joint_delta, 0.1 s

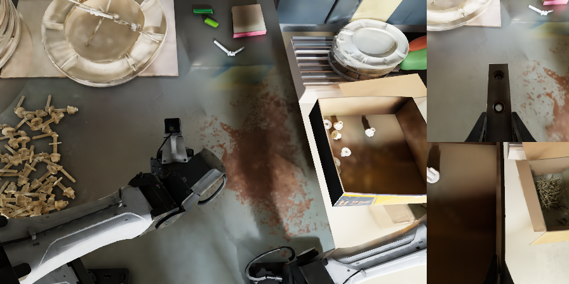R joints -66 122 99 -57 -26 -68, 249 -615 97, 48 3 -88, 6 -100 0, 3. L joints -54 83 39 -10 -41 -45, 280 32 103, 79 3 -61, 6 -100 2, 29. Camera 12 9 717, 43 -9 -90, -4 -100 9

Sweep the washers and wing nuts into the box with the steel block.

R530404384563508532497 L520489484474480487490
